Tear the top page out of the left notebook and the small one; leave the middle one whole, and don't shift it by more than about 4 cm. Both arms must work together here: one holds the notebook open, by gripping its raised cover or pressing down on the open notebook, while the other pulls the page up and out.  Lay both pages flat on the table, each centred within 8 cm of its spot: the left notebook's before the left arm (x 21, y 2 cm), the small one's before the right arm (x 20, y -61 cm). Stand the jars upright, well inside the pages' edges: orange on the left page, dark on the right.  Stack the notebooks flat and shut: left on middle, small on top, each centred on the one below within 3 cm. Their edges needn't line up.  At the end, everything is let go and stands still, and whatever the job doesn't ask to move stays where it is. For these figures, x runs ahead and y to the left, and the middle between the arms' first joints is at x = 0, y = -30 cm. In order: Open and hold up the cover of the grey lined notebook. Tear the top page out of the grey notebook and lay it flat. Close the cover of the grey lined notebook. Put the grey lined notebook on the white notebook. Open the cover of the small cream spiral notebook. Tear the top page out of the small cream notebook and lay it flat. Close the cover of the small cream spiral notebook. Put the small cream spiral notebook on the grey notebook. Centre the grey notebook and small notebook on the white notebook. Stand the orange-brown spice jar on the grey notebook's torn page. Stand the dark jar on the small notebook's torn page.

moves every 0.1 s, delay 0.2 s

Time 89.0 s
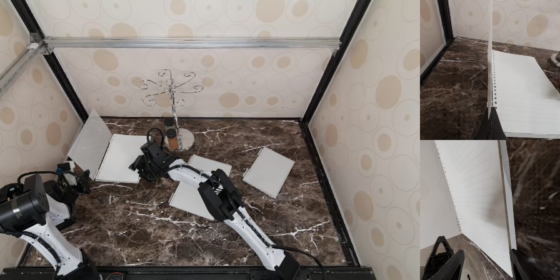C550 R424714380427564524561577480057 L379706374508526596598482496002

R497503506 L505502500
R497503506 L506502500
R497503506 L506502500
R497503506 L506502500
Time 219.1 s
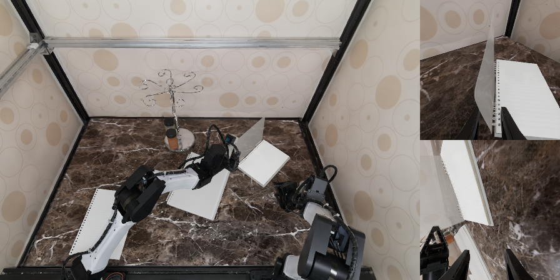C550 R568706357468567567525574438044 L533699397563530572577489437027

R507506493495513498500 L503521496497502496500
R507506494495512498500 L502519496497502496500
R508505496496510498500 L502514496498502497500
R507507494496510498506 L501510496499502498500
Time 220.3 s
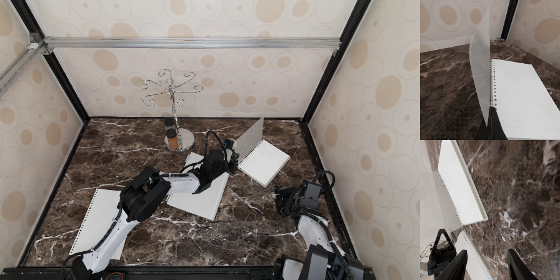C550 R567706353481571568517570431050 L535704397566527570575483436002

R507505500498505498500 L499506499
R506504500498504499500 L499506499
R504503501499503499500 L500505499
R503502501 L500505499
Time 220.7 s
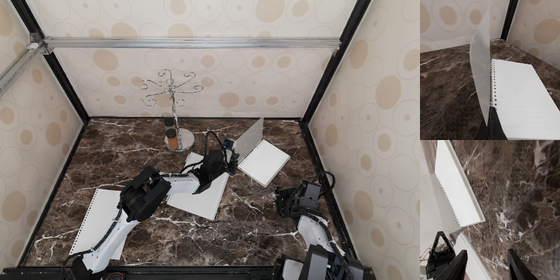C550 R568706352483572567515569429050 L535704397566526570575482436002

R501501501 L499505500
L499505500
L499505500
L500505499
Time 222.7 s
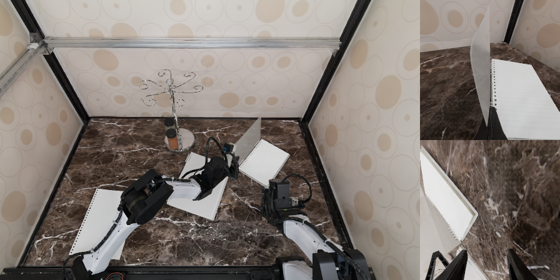C550 R561711352507577564491564424050 L535704393561523576579482442002

R507494512504514499500 L506501477496502504498
R509494512504511499500 L506501478497502504498
R509494513504507499500 L506501480497503503498
R508495513503505499500 L505501480497503503498
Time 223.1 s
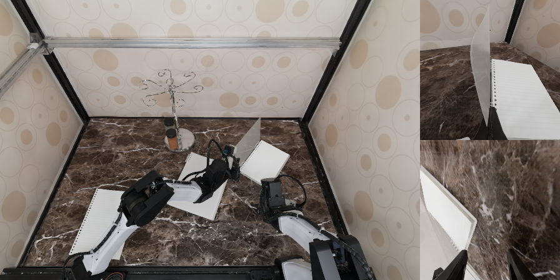C550 R561713354515577562483563425050 L535704390560523577580482443002

R507493512504504499500 L506501482497503504498
R506492510504503499500 L506501482497503504498
R506490509503503499500 L506501483497503504538
R506492507502503499500 L505501484497504504539
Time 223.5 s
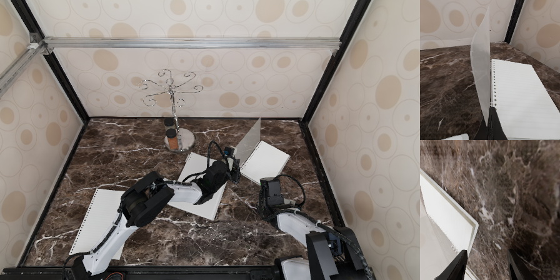C550 R561714355516577562482564425050 L535704389559523577580482443002

R506493506502503499500 L506496486498503502525
R506493505502503499500 L506476497503501496500
R505494504501503499500 L504469503505500494500
R504496503 L503469505505500494500
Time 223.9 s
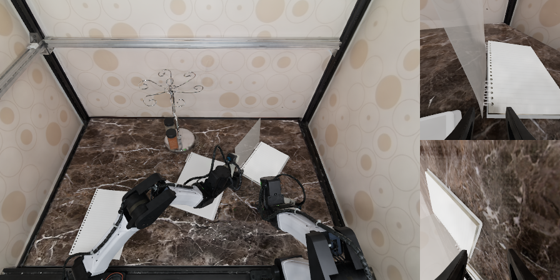C550 R561713356516576563481565427050 L535713384560535572580485442039

R503498501 L503470505505499494500
R502502498 L503471504505500494500
R501503497 L502476504504500495500
R500503497 L501485503502500497500
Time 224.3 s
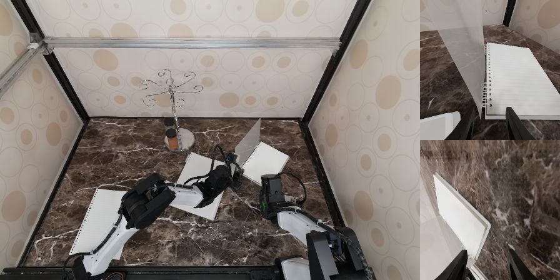C550 R562711358518575564480567428050 L536709384560532573579484441039

R500502498 L500496501
R499502499 L500502500
R499501499 L500504500
L500504500
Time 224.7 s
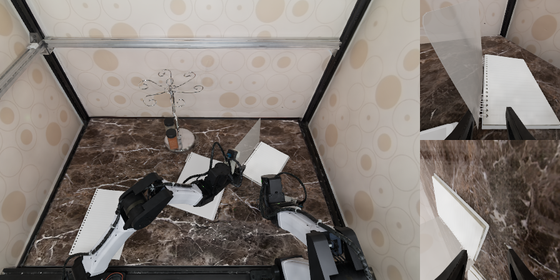C550 R562711357518575563480566427050 L537705384561528574579483441039

L500503500
L500503500
L500503500
L500503500
L500503500
L500503500
L501502500
L500502500
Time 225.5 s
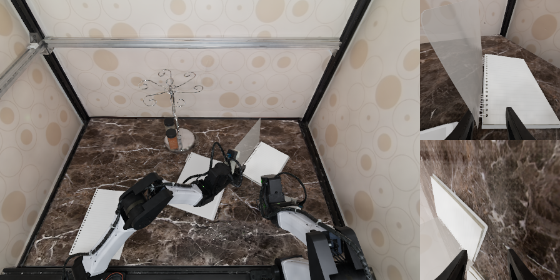C550 R562712357518576563480565427050 L537705384561528574579483441039

L500502500
L500503500
L500503500
R501502505 L500503500
R501505511500498500500 L500502500
R500507516 L500502500
R499505521502496500500 L500502500
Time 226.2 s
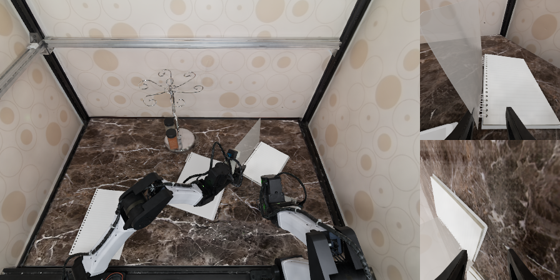C550 R562713357519576562480565426050 L537705384561528574579483441039

R497503523503495501500 L500502500
R496502524504494501500 L500502500
R496502521503495501500 L500502500
R496502517502495501500 L500502500
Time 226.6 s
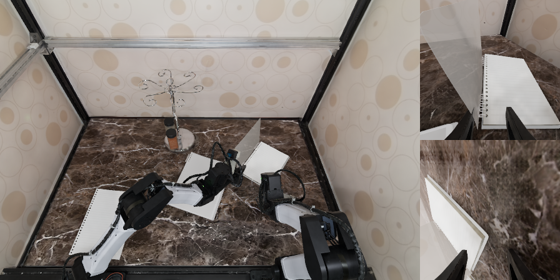C550 R563715362519576562480565427050 L537705384561528574579483441039

R497502513500496501500 L500502500
R498502512500496501500 L500502500
R499502512499496501500 L500502500
R498502512499496501500 L500502500
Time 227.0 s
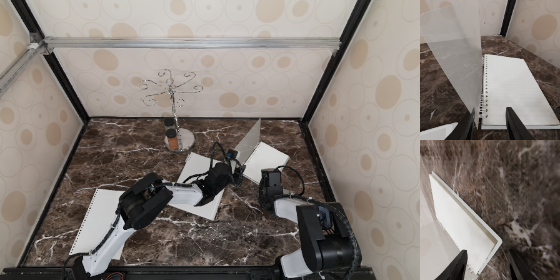C550 R564715367518575564481566428050 L537705385561528574579483441039

R498502512500496501500 L499503500
R498502512500496501500 L499503500
R498502509500496501500 L500503500
R497502507500496501500 L500503499
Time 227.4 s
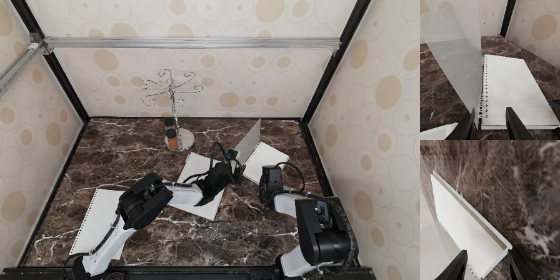C550 R564715370518575564481566427050 L537705385561528574579483441039

R496502505500496501500 L500502500
R497502505500497501500 L499503500
R497502506500497501500 L499502500
R497502505500497501496 L500502500
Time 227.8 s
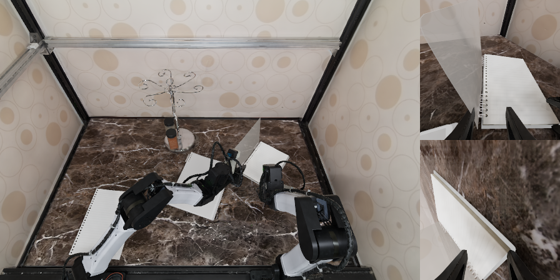C550 R564715371517575564482566427050 L537705385561528574579483441039

R498502504 L500502500
R499502503500498500493 L500502499
R499501503500499500495
R499501503500499500493
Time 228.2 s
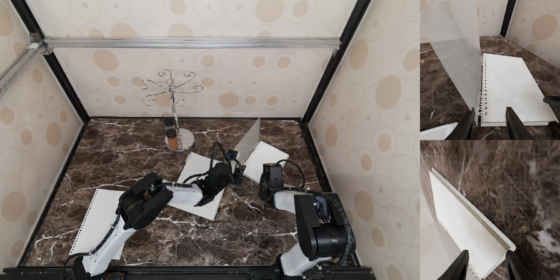C550 R564715372516575564483566427044 L537705385561529574579483441039

R500500504500499500495
R500499504500499500493
R500498505
R500499504501500500493
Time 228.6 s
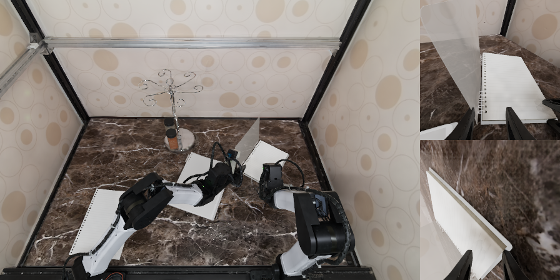C550 R564716372516576563483565426035 L537705385561529574579483441039

R499499504
R500499504500500500493
R500498505
R500498504
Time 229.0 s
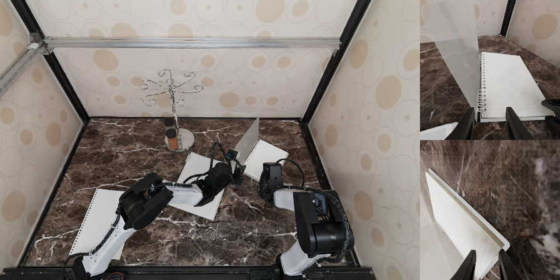C550 R564716373516576563483565426027 L537705385561529574579483441039

R500499502
hold
hold
R500499501
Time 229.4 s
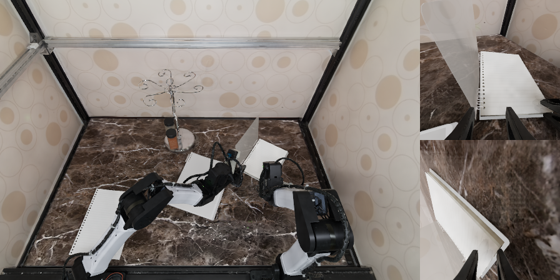C550 R564716374516576564483565426025 L537705385561529574579483441039

R500498501
R500497501
R500496500
R500497499
R500496498
R500496498
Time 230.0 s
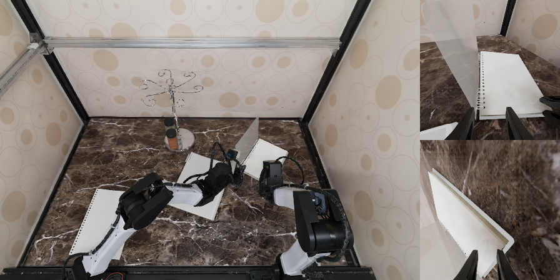C550 R564715375516575564483566427025 L537705385561529574579483441039

R500495498
R500495498
R500494499
R500494499
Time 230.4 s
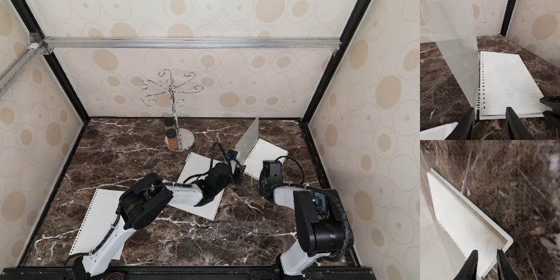C550 R564715374516576563483565426025 L537705384561529574579483441039

R500494500
R500494500
R500494500
R500494500
R500496500
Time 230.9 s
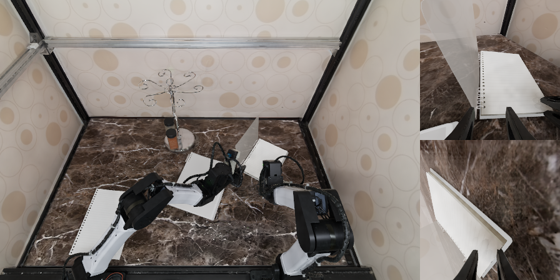C550 R564714374516576563483565426025 L537705384561529574579483441039

hold
hold
hold
R499498494501495500500
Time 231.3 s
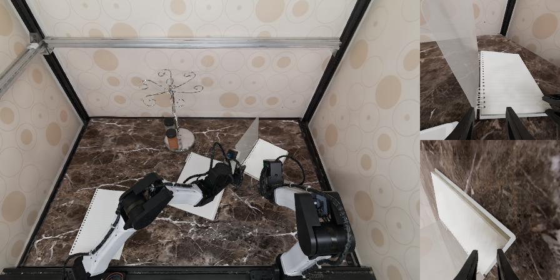C550 R564713374516576564483565426025 L537705384561529574579483441039

R498496488502490500500
R500496485503482500505
R501499487504477500505
R501501492504473500508
R498501495505470500505
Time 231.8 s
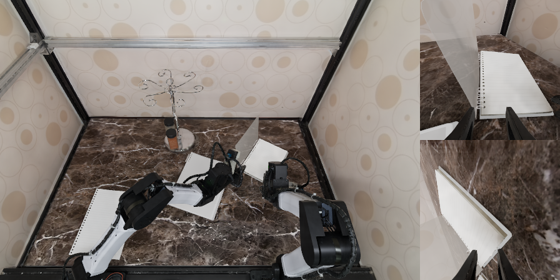C550 R566711371509574567490567427029 L537705384561529574579483441039

R496499497506468500508
R495498498507467500505
R493499500507466501508
R492501503506466502505
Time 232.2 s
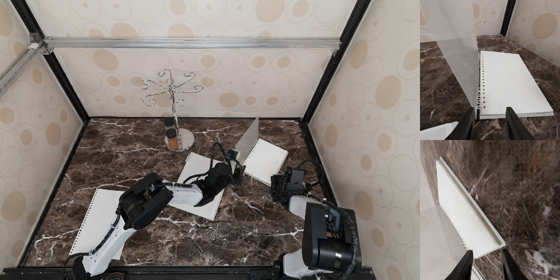C550 R571711369493572569506570428038 L537705384561529574579483441039

R492502507505466502508
R492502508505466503505
R492503507505466503508
R492505505504466504505
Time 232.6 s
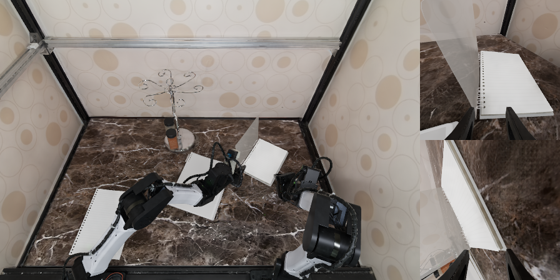C550 R573710372474568568524573436048 L537705384561529574579483441039

R491507504504468505505
R490508503503471505500
R487509501502476506500
R486509500501481506500
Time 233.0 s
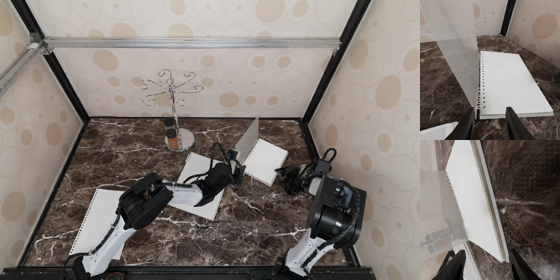C550 R576711376455565561540576448055 L537705384561529574579483441039

R485508498500487506500
R485507498500491505500
R485506498499494505500
R487506501499496505500
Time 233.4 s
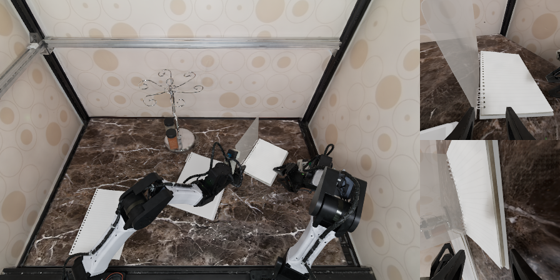C550 R574712378447564556545577455055 L537705384561529574579483441039

R486506502499497505500
R485506503499497505500
R486505503499497505500
R489505502499498505500
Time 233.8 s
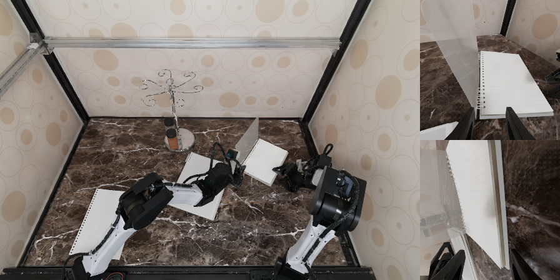C550 R573712378446564555546577456055 L537705384561529574579483441039

R491505502499498505500
R492505501499498504500
R492505501499498504500
R491505501499498504500
R492504500499499504500
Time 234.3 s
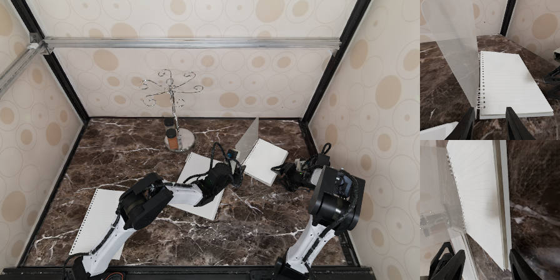C550 R572712378445564555546577456055 L537705384561529574579483441039

R494502501500499503500
R498500501
hold
hold
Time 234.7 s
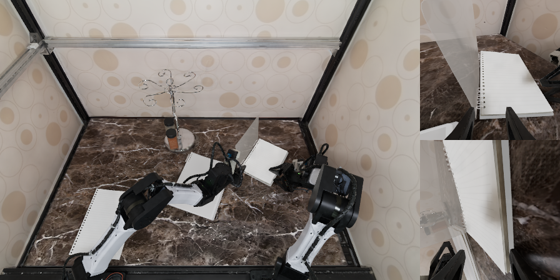C550 R571713379443562554544578456055 L537705384561529574579483441039

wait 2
R500500500
R499500501
R498500501
R498500501
R498500501
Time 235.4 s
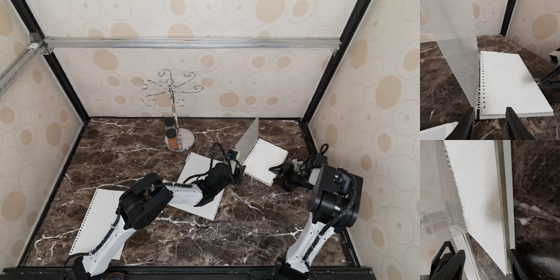C550 R570713379442562554543579456055 L537705384561529574579483441039

R498501501
hold
hold
hold
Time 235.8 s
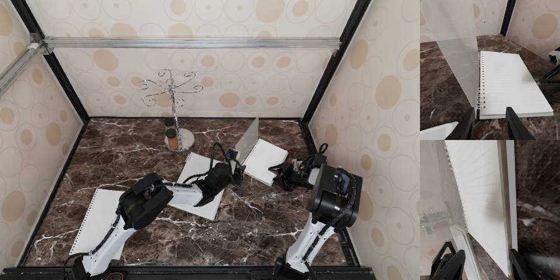C550 R570713379442561554543579456055 L537705384561529574579483441039

hold
R500502500
R499502500
R499502501
R499502501
R499502501
R500502501
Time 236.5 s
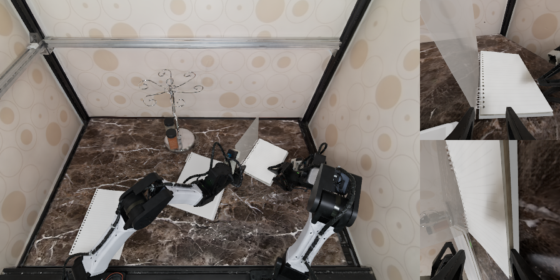C550 R569713380442561554543579457055 L537705384561529574579483441039

R500502501
R500502500
R500502500
R501502500
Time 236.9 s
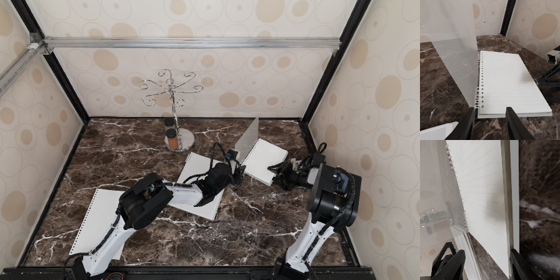C550 R569713380442561554543579457055 L537705384561529574579483441039

R501502500
hold
hold
hold
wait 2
